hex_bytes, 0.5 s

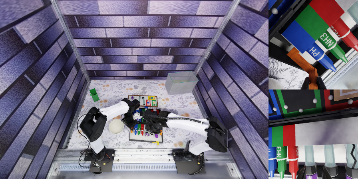R 114 802 290, -19 98 9, 95 20 -24, 24. L -19 806 301, 16 93 -32, 65 -34 -68, 14. Camera 886, 0 76 65, 100 0 0

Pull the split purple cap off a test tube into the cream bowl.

85A85785985473583EC22800800800800800800FFF
